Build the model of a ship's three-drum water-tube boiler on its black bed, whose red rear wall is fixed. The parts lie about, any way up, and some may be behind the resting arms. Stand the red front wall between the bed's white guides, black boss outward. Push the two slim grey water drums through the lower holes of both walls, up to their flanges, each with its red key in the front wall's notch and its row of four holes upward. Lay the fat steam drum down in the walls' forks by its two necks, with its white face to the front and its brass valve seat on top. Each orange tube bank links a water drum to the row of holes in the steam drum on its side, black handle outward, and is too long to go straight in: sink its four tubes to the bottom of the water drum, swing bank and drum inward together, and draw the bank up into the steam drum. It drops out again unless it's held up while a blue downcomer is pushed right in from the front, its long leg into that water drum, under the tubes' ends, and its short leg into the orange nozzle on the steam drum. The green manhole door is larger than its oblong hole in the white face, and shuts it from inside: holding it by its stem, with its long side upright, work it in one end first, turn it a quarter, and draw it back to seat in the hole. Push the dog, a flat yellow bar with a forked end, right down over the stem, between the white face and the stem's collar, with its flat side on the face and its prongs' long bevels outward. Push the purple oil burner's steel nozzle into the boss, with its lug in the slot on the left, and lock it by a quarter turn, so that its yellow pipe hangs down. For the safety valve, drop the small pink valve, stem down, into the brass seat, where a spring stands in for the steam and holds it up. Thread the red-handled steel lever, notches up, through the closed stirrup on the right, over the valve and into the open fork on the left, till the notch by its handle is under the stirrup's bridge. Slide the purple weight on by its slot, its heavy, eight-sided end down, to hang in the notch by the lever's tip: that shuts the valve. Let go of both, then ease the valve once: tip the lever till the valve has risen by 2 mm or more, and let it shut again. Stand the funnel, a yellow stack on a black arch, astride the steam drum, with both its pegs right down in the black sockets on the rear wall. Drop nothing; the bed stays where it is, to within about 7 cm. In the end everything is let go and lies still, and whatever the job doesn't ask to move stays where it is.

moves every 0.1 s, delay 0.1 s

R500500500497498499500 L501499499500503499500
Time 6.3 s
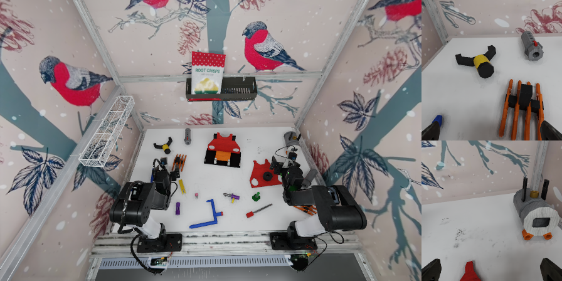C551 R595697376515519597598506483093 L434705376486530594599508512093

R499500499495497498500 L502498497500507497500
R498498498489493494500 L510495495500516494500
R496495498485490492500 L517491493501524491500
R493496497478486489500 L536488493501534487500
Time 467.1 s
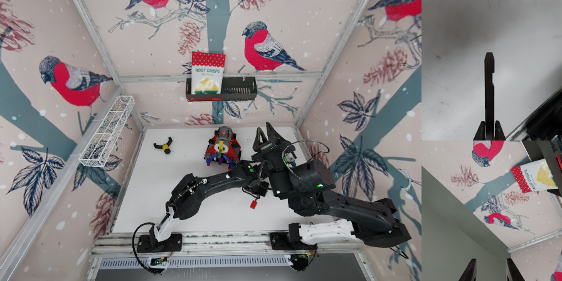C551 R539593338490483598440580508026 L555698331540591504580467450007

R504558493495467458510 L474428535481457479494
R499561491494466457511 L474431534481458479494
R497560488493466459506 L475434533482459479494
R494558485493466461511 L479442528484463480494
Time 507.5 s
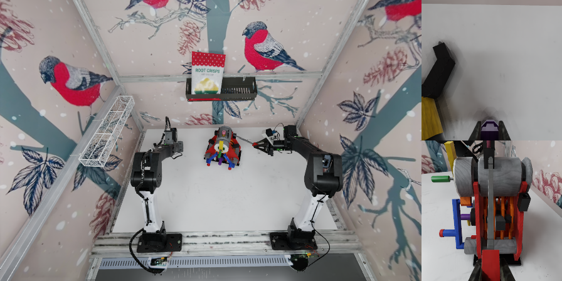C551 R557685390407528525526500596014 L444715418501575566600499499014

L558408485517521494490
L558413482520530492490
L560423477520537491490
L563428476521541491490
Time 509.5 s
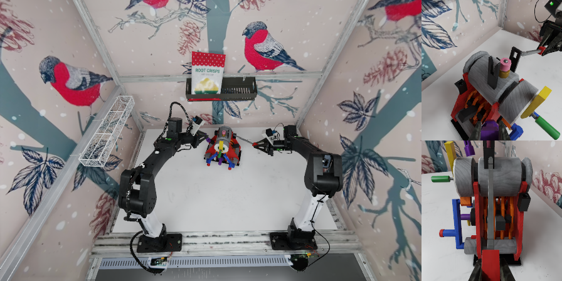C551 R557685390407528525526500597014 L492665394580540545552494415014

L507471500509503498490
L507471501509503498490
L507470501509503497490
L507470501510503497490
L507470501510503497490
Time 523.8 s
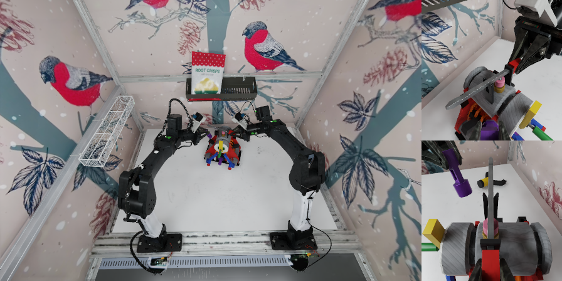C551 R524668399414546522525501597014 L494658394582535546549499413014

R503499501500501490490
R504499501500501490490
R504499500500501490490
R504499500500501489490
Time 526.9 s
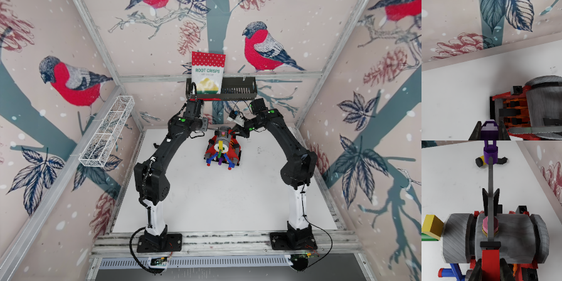C551 R524667399425564520525500597014 L487659411523567570596497471014

R504501500 L499504500
R504501500
R504500500 L499497500
R503501500 L500498500
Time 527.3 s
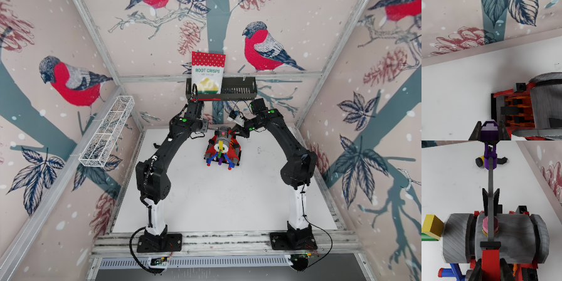C551 R524667399425564520525499597014 L487661411522569569596498472014

R503501500
R503501500
R504501500
R504501500
R503501500
R503500500
R503501500
R503500500
R503501500
R503501500 L503500499
R503501500 L507500498
R503501500 L510500498500499501490
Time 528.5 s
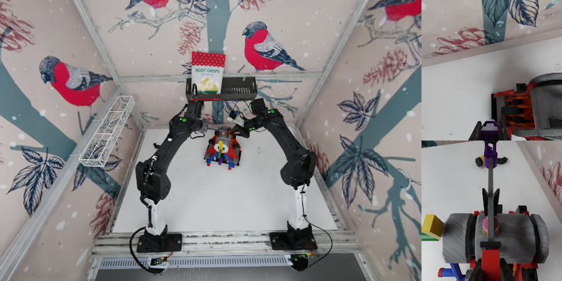C551 R524667399425564520525499597014 L487661411521569569596498472014

R503500500 L512500497
R503501500 L512502497500498501490
R503500500 L508504498
R503501500 L503504499
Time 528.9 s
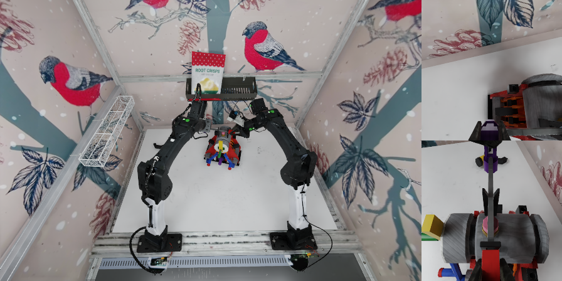C551 R524667399425564520525499597014 L491660410521568570596499472014

R503501500 L500504501
R503501500 L499503501
R503501500 L499502501
R503500500 L500502501
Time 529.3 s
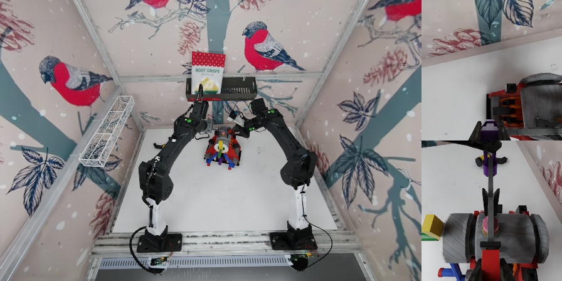C551 R524667399425564520525499597014 L492660409520569570596499473014

R503501500 L500503501
R503500500 L500503501
R503500500 L500502500
R503500500 L500502500
R503500500 L500502500
R503500500 L500502500
R502500500 L500502500
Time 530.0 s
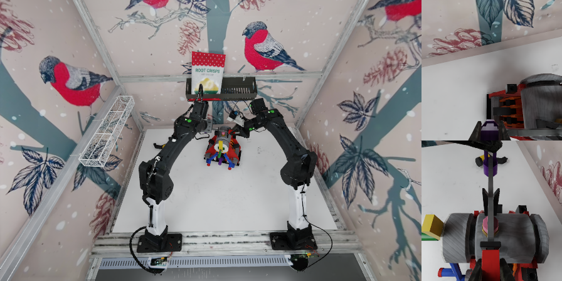C551 R524667399426564520525499597014 L492661410520569570596499473014

L500502500
L500502500
L500502500
L500502500
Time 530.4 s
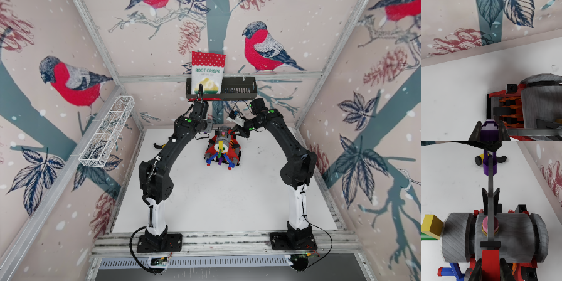C551 R524667399426565520525499597014 L492661410520569570596499474014

L500502500
L500502500
L500502500
hold
L500502500
L500502500
L500502500
hold
L501503500499500501490
L502505501498501501490
L505504500
L506500499
L508495497
L511494496
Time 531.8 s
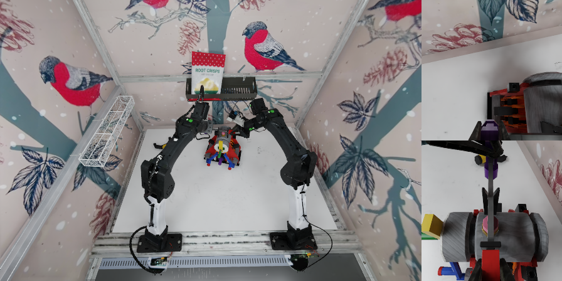C551 R524667399427565520525499597014 L492663410518571568597500474014

L513495496
L513496496
L512497497
L510497497
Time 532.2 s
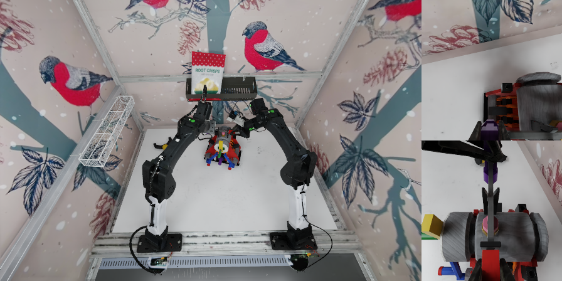C551 R524667399427565520526499597014 L495662409519570569596500473014

L506497498
L503498499
L501498499
L500497500
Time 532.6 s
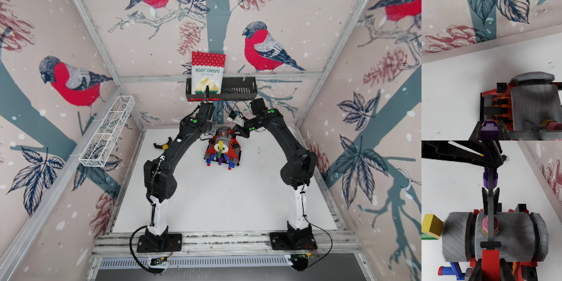C551 R524667399427565520526499597014 L497663409519570568596500473014

L500497500
L500497500
L500497500
L500497500
L500497500
L500497500
L500498500
hold
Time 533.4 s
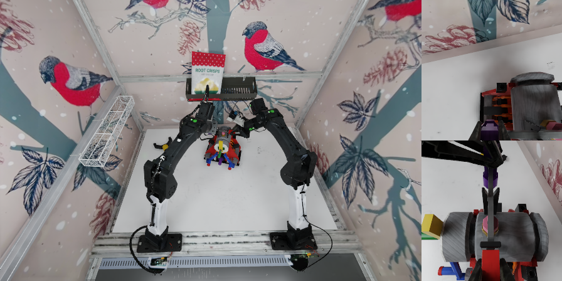C551 R524667399427565520526499597014 L497662409519570568596500473014

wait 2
L501500499
L502501499
L502502499
L502503500
L501503500
L501503500
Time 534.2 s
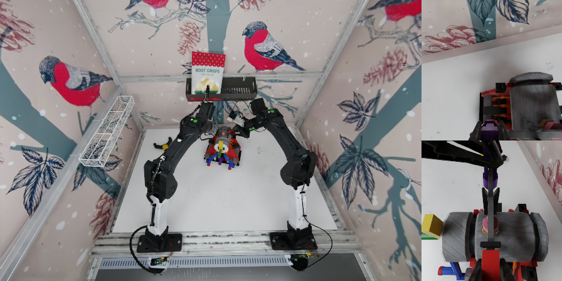C551 R524667399427565520525499597014 L498662408519570568596500473014

L501503500
L501503500
L501503500
L501503500
L500503500
L500502500
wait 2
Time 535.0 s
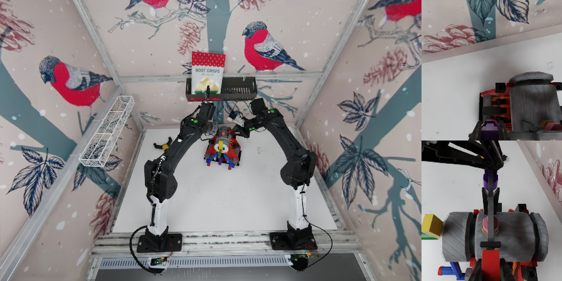C551 R524667399427565520525499597014 L498663408519570568596500473014

L499500500500500499527
L500500500500500499527
L499500500500500499521
hold
L499501498
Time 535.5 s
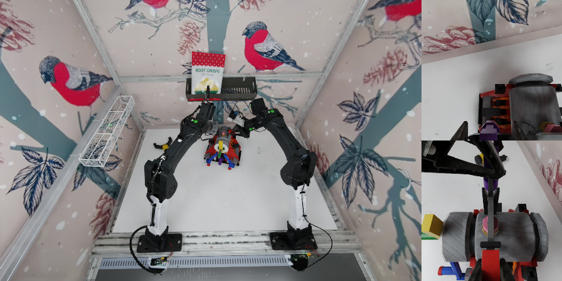C551 R524667399427565520525499597014 L498663409519570569596499474039

L500501498
L498495492
L496488486
L494481480499498497500
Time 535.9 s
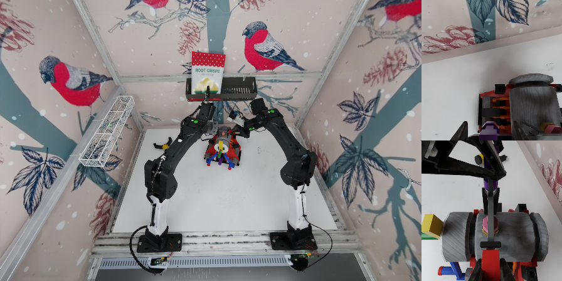C551 R524667399427565520525499597014 L498663409519570569596499474039

L492472474499496495500
R500500499500500501527 L491465469499488485500
R500500499500500501527 L490463466498480477500
R500499499500500500520 L490471463496473469507
